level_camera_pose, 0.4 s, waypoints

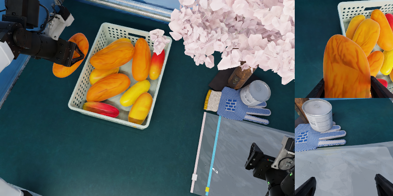R 365 703 102, 24 59 77, 95 1 -31, 92. L -231 607 382, 34 86 37, 89 -17 -42, 67. Camera 762, 0 93 36, 100 0 0
R591676276524559577595501469092 L442652345534586537589483458067

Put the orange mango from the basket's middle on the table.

L423657361530586542593483467027
